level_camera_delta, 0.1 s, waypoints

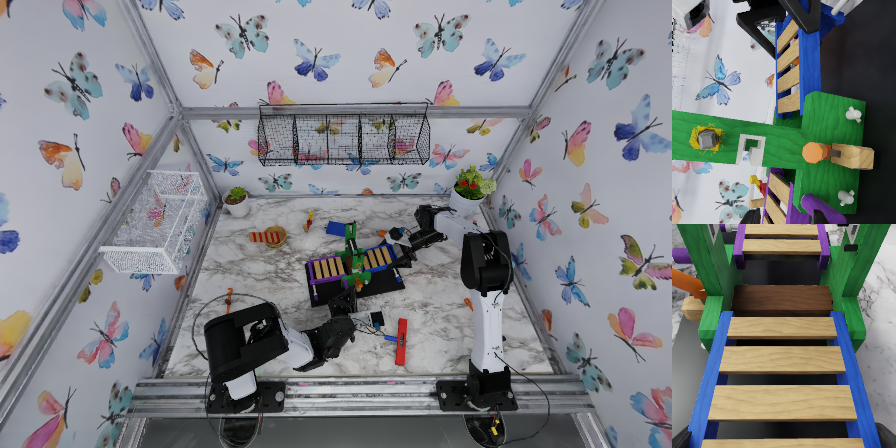R 170 810 519, -84 52 -17, -21 -1 98, 83. L 46 782 368, 35 22 91, 20 93 -31, 26. Camera 881, 0 78 63, 100 0 0

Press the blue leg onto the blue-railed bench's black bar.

R500502500498500503459 L500499500500500499499
